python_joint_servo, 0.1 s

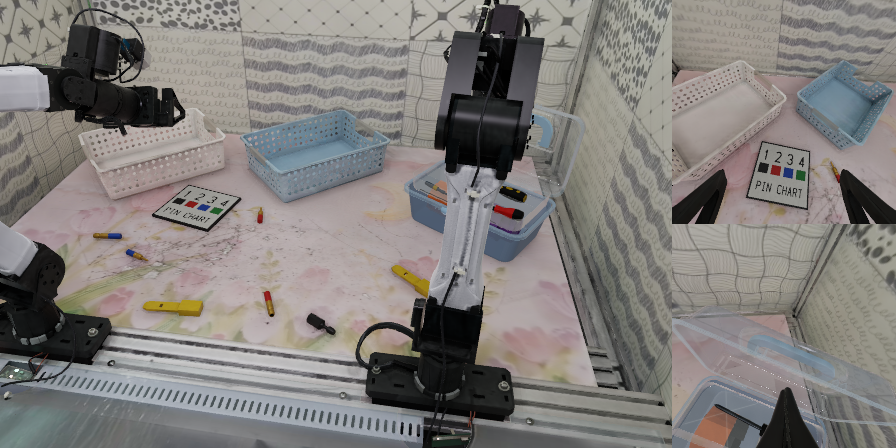R joints -8 93 78 -20 12 -8, 475 -412 243, 75 -33 -58, -23 -94 23, 0. L joints -13 64 49 -16 -3 -10, 359 236 229, 84 -14 -53, -8 -99 14, 94. Camera -486 -237 638, 80 13 -59, 16 -99 0
right.servo_j([-0.142, 1.625, 1.364, -0.346, 0.210, -0.138])
right.gripper.move(0.000)
left.servo_j([-0.225, 1.118, 0.848, -0.273, -0.059, -0.176])
left.gripper.move(0.094)

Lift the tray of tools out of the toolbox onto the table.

right.servo_j([-0.149, 1.704, 1.476, -0.607, 0.101, -0.327])
